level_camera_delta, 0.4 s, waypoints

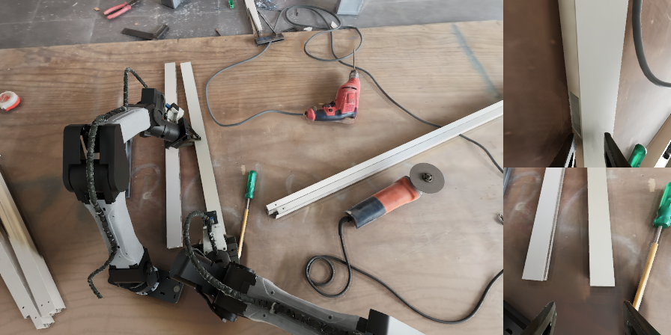R -100 707 117, -24 77 59, 97 13 23, 62. L -193 789 466, 57 80 18, 78 -60 18, 29. Camera 814, 0 91 42, 100 0 0

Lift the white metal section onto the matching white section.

R500500500500500500499 L485466511504498497501
